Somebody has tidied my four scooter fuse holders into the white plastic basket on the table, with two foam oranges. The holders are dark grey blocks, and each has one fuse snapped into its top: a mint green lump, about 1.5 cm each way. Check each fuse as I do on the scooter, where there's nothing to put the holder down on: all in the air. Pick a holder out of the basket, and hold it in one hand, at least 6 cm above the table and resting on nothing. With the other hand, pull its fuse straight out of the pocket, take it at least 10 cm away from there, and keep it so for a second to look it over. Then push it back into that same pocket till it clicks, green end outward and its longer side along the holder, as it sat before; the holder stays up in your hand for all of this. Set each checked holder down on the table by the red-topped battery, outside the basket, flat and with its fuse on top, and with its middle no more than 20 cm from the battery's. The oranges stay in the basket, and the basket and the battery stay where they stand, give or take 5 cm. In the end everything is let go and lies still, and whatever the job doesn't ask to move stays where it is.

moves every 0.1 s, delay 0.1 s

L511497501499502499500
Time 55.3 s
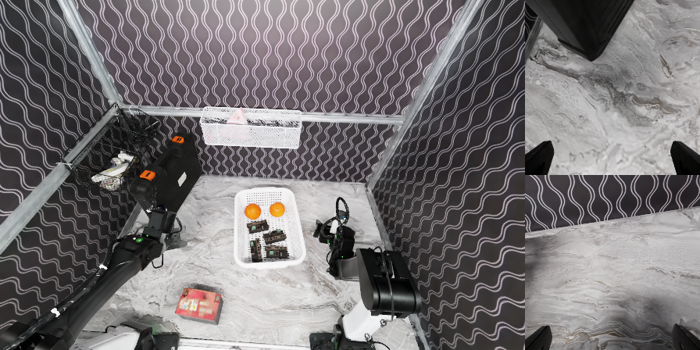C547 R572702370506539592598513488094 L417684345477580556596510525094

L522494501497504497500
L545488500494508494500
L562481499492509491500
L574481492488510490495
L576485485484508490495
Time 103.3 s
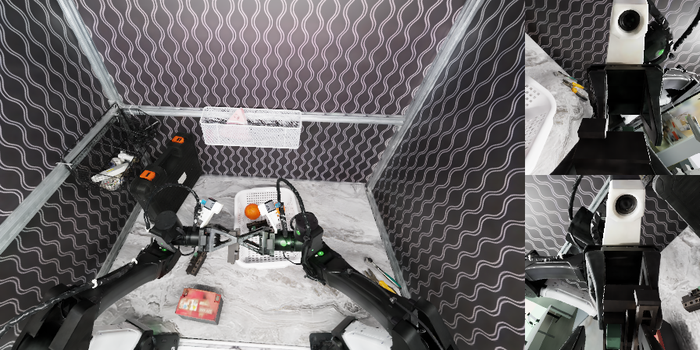C547 R486647324400504506506578562042 L483649326600499494496422438041

R500499500501500501460
R500499500501500501460
R500499500500500501481
R499498499501500501491
R499498499501500501491
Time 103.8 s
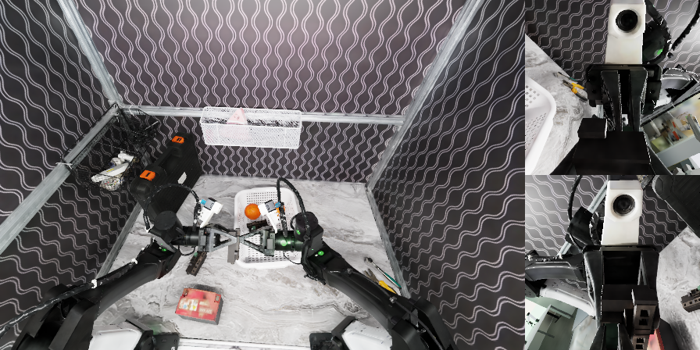C547 R486647324400503506506578562010 L483649326600499495496422437041

R500498500501500501491
R500499500
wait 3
R503498502 L498501502
R505498502501501501491 L496501504500499500490
R507496502501502501491 L494501506500498500490
R510496504 L492501508500497500490
R514494505502503501491 L489501510500495500490
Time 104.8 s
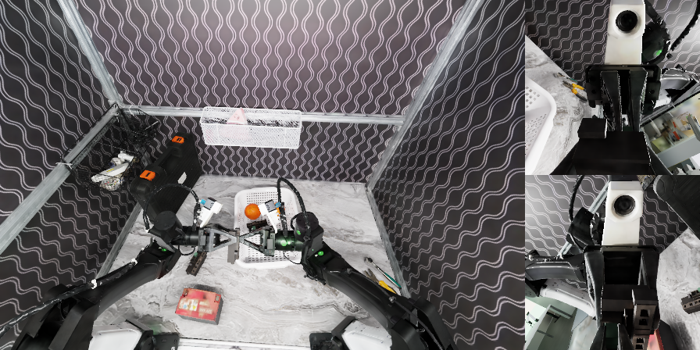C547 R486646324400503506506577563010 L483649326600499495496422437041

R517493506502504501491 L486501513500494500490
R521492507503505501491 L483502515500493500490
R518494502502503501491 L486500511500494500490
R521502505499504499491 L491499506500497500490
R525508511497506498491 L494499503
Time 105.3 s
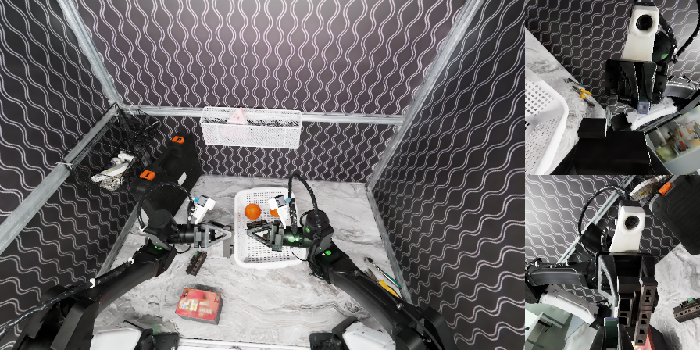C547 R494642329401499514509574567010 L478650331600499503501422438041

R531510517495510498491 L497498500
R535512520494511497491 L498499500
R535513519493511497491 L498499500
R533513518492510497491 L498499500
R525514512492507498491 L499498499
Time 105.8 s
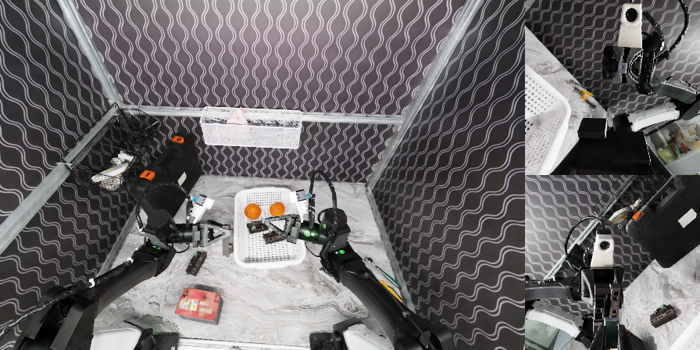C547 R507642338405499530520574565010 L477650331600499503501422438041

R518514507492505498491
R509513501492502498491
R504511497493500498491
R502511496493499498491
R502510495494499499491
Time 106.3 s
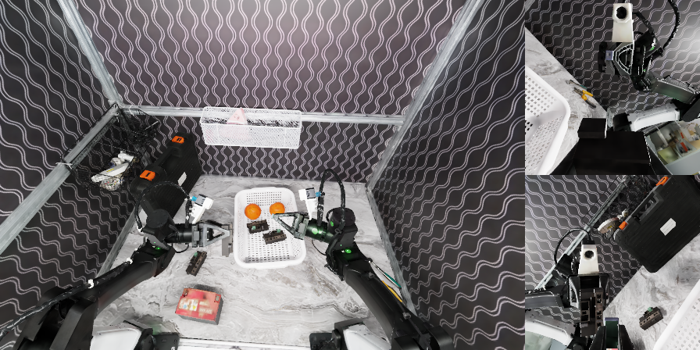C547 R511643341406500535523575562010 L477649331600499503501422437041

R502510496494500499491
R502509496494500499491
R501508497494500499491
R501507498495500499491
R500506499496500499491
